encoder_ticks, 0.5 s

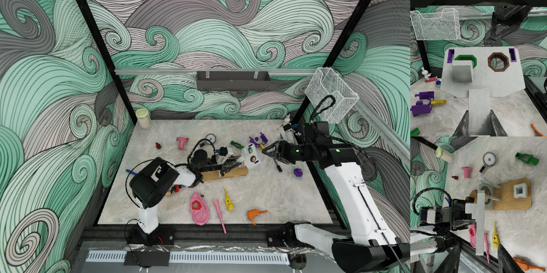R joints 4 67 79 -66 -37 20, 256 -181 306, 43 64 -63, 13 -74 -66, 44. L joints -40 106 45 66 42 -3, 279 -81 204, 13 -99 5, -99 -13 0, 24. Camera -132 66 861, 65 1 -76, 1 -100 0
2092,2808,2947,1303,1624,2277,44,1589,3259,2560,2796,2528,2015,24

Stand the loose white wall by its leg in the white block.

2107,2817,2958,1307,1646,2302,44,1588,3254,2560,2796,2524,2016,0
